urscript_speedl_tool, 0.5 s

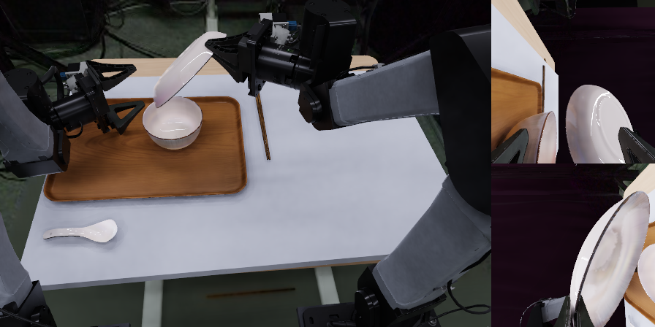R -36 335 476, -91 7 42, 8 100 1, 7. L -192 458 511, 80 0 59, 0 -100 -1, 88. Camera 564, 4 80 59, 100 -5 0

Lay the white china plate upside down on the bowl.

speedl(in_tool([0.001, 0.003, 0.002, 0.00, 0.00, 0.02]), a=5) # right
rq_move(255) # right
speedl(in_tool([-0.001, -0.001, -0.001, 0.00, 0.01, -0.01]), a=5) # left
rq_move(8) # left
